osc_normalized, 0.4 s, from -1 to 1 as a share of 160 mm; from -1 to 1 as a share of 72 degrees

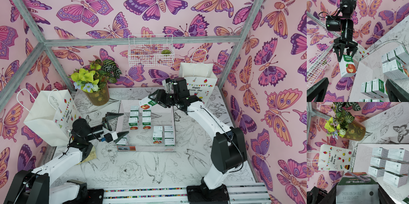R 414 -52 263, 44 77 -46, 15 -57 -81, 50. L 265 91 262, 31 -95 1, -57 -19 -80, 92. Camera -133 -40 919, 62 -1 -78, -3 -100 -1

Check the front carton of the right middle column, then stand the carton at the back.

[0.292, -0.113, -0.177, -0.532, -0.023, -0.127, 0.15, 0.087, 0.098, -0.019, -0.247, 0.602, 0.142, -0.99]
